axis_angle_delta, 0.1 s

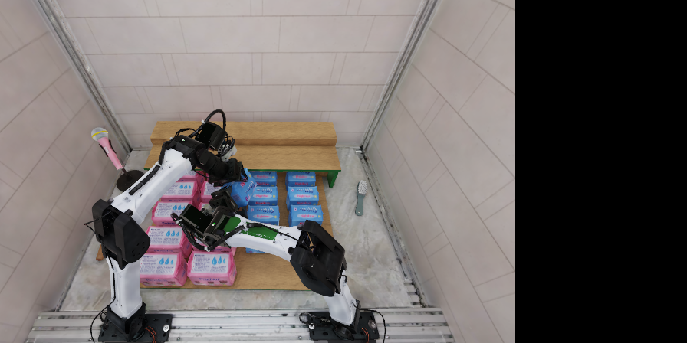R 337 9 213, 92 -33 -21, -36 -48 -80, 71. L 387 4 216, 15 -55 -82, 17 83 -53, 58. Camera -105 -59 860, 64 0 -77, -1 -100 -1

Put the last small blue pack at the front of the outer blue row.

right gripper: 9.3
left position: -0.1 0.0 0.1; rotation: -0.21 -0.24 0.95 0.1; gripper: 1.7
